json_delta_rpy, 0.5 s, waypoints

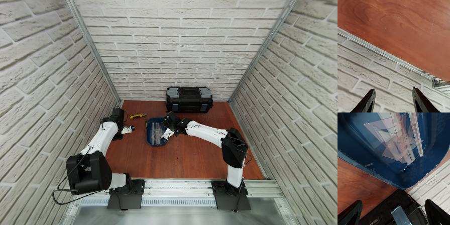R 364 59 115, 50 29 -82, 36 79 50, 87. L 283 428 144, 14 50 -85, -89 -32 -34, 55. Camera -48 65 799, 63 0 -78, 0 -100 1

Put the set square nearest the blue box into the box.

{"right": {"position": {"x": 14.1, "y": -19.9, "z": 16.0}, "rotation": {"roll": 2.6, "pitch": -0.9, "yaw": -3.6}, "grip": 0.99}, "left": {"position": {"x": 0.1, "y": 0.0, "z": -0.9}, "rotation": {"roll": 0.0, "pitch": 0.0, "yaw": -0.5}, "grip": 0.63}}
